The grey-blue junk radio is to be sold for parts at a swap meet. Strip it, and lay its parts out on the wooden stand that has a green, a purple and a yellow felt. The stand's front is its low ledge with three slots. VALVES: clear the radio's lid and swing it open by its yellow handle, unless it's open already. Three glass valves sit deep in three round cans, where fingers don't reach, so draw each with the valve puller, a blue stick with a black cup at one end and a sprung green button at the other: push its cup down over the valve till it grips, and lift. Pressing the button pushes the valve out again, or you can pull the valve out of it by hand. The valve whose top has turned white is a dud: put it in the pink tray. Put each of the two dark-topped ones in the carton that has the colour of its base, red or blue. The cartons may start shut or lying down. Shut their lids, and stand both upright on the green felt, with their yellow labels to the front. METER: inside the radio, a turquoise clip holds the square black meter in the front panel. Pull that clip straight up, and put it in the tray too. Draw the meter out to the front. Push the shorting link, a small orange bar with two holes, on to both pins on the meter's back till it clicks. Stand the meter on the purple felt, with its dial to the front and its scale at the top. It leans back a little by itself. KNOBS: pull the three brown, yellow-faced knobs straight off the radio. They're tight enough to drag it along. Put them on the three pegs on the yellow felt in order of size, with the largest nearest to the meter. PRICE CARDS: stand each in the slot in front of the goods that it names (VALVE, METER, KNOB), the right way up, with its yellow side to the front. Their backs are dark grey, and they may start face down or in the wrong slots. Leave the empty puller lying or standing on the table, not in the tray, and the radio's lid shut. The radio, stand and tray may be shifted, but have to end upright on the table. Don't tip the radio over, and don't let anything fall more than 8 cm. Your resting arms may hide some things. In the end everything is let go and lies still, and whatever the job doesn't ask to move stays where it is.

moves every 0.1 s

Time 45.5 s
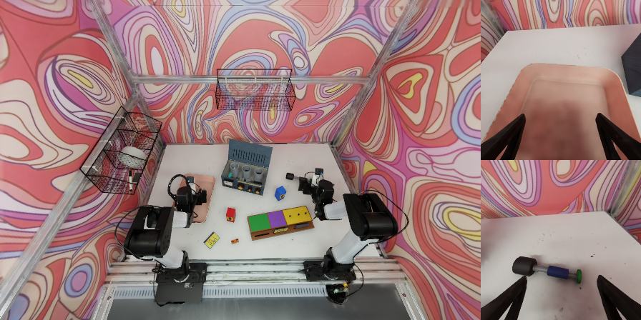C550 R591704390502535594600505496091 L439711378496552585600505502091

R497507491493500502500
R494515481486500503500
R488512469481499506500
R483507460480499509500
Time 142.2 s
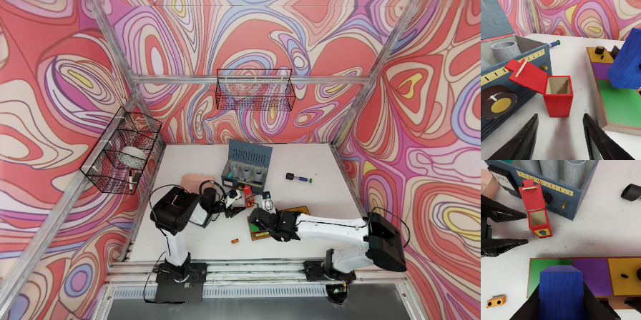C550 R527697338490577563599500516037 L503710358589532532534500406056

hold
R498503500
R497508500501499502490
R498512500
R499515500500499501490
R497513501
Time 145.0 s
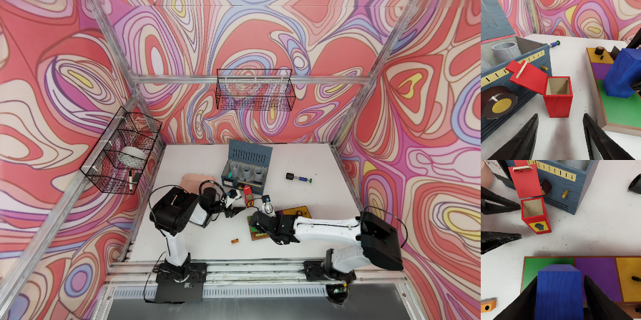C550 R528704336490578562598499517057 L503708357589531533534501406056

R510473478495497497500 L508479467498506501500
R504463473492495502500 L513472458500509500500
R498468470486483504492 L516483452500510500500
R496480467481472503492 L516495452499510501500
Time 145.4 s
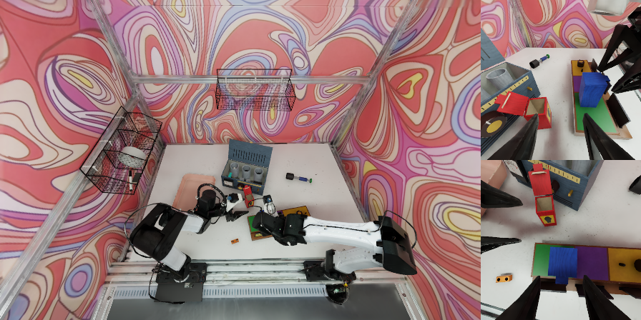C550 R527695329482582555596503527052 L506696345593526526525507403056

R499492467480461504486 L515514460496507502505
R500496469480456506490 L515521469496505503505
R502497474487454512487 L515520484496501503500
R501497476493453517491 L515519495495499503500
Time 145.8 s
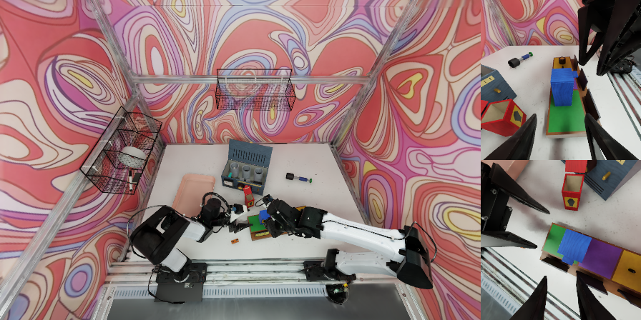C550 R529693325464587533584515552037 L511700335594529517517505402061

R500494480502453523487 L510513501496498502500
R496488485509453528491 L506508504497497501500
R496485490517454533488 L505502505
R497482493524456536492 L505501504
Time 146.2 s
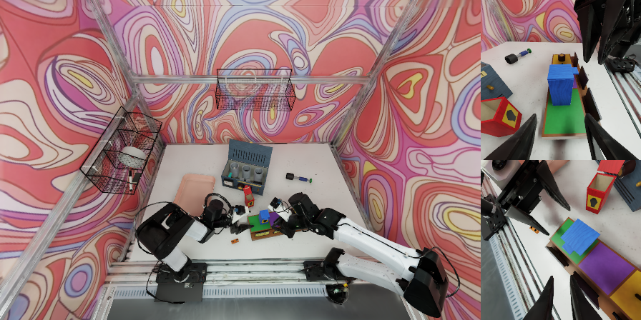C550 R535695323436575515552529580019 L512703334594530518518503402061

R500483497530460536489 L504503503
R501481500534464535493 L504503503
R500482504534471531494 L503502503
R500484505533476528500 L503500503
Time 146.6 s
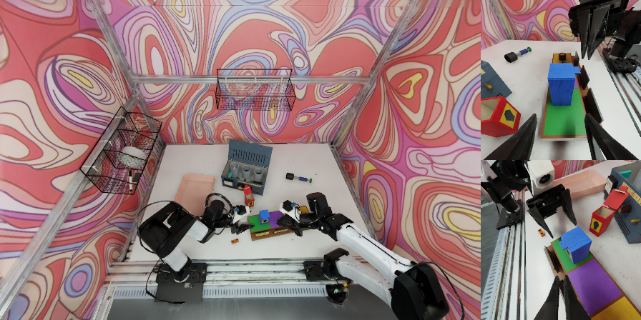C550 R540695327415551513525517595006 L513704335593531518519501402061

R496489505526482522500 L502499502
R494493505521487517500
R490494503516490514496
R488495501512492512500
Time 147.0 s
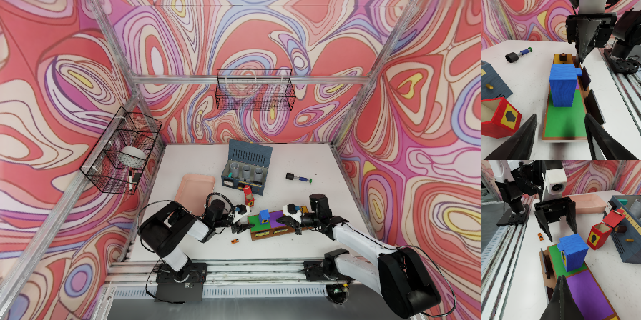C550 R539697329408538512515504599000 L513704335593531519519501402061

R487497499508493509500
R486498498505494508500
R487500494502495506500
R489503491498496504500
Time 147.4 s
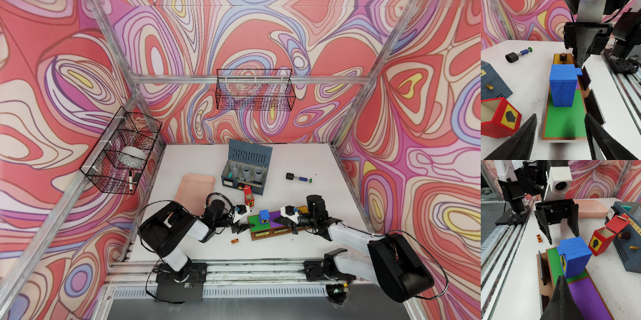C550 R536699330406534511512500599000 L513704335593531519519501402061

R493500493498497503500
R496498495499498502500
R498497497
R498498496
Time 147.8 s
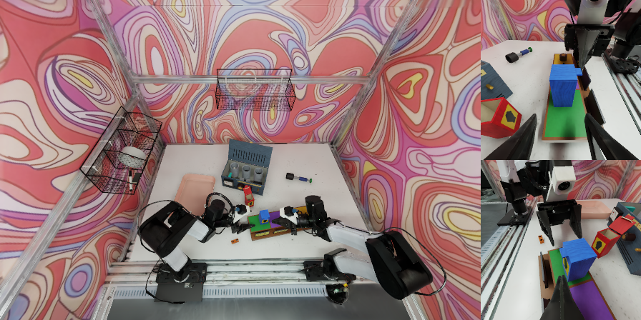C550 R535700329406533509510501599000 L513704335593531519519501402061

R498498496
R498498496
R499498496
R499499497
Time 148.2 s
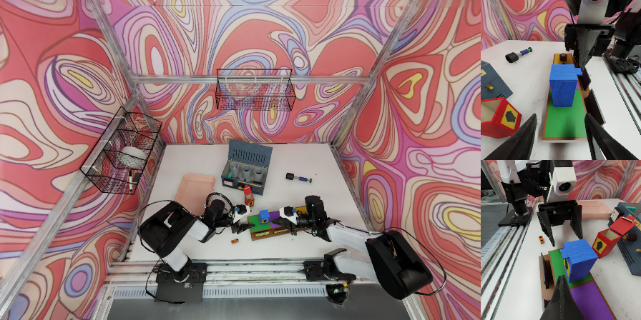C550 R535700329406532509510502599000 L513704335593531519519501402061

R500499497
R500498498
R500499498
R500499498
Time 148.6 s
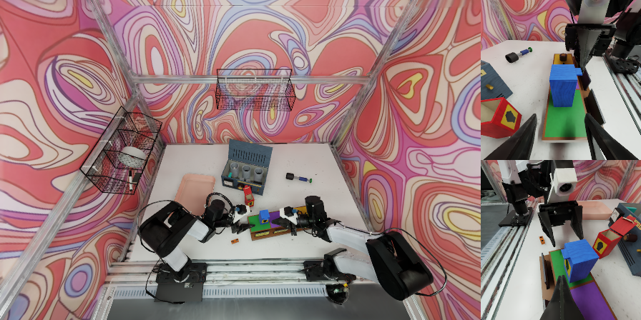C550 R535699328406532509510502600000 L513704335593531519519501402061

hold
hold
hold
hold
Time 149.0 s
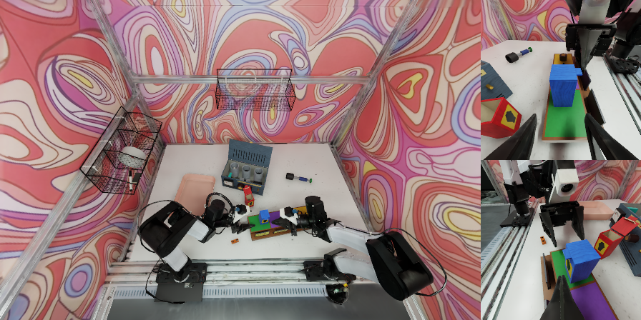C550 R535699328405532508509502600000 L513704335593531519519501402061

hold
L509502502
L517503504502500499500
L525507506501500500500
L526510507
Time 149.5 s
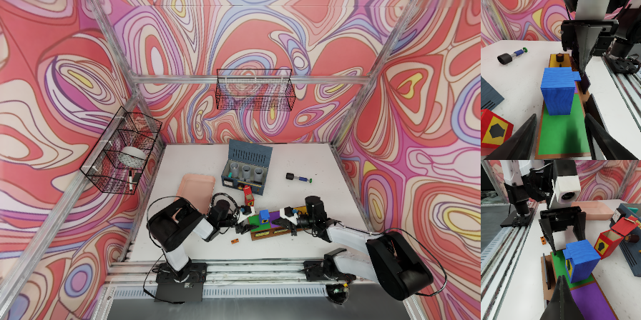C550 R535699328405532508509502600000 L519706335594532515516502401061

L524507508500498499500
L521506508500497499500
L516504509500497499500
L514502508500497499500
